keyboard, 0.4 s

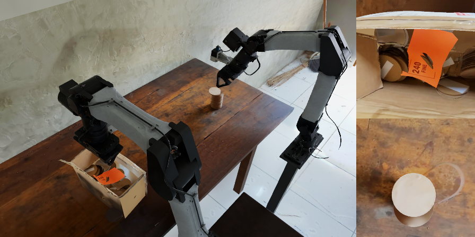R 200 665 934, -36 90 27, 62 1 79, 81. L -218 602 482, -12 99 10, 80 16 -57, 77. Camera 812, 1 69 72, 100 -1 0

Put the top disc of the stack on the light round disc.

R> a1 x1 L> a4 r15 s7 i2 j2
